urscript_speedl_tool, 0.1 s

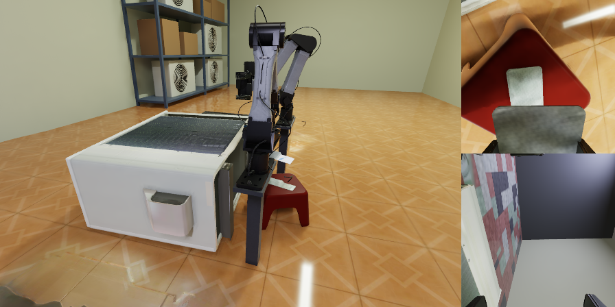R 36 134 1032, -33 1 -94, -2 -100 0, 72. L 156 378 923, 9 98 17, 57 -19 80, 55. Camera 664, 0 39 92, 100 0 0

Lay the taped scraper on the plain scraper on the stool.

speedl(in_tool([0.000, 0.000, 0.000, 0.00, 0.00, 0.00]), a=5) # right
rq_move(56) # right
speedl(in_tool([-0.066, 0.023, 0.123, 0.41, -0.06, 0.03]), a=5) # left
rq_move(134) # left
